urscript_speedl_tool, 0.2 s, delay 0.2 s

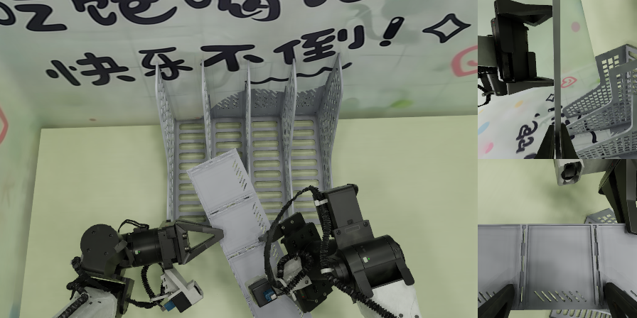R 63 870 156, -55 83 10, -41 -38 83, 93. L -37 859 202, 98 -2 18, -5 92 39, 6. Camera 1050, 0 93 36, 100 0 0

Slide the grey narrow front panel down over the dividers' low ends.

speedl(in_tool([-0.003, 0.009, -0.089, -0.03, 0.00, 0.03]), a=5) # right
rq_move(0) # right
speedl(in_tool([-0.002, -0.001, 0.000, 0.00, 0.00, 0.00]), a=5) # left
rq_move(255) # left
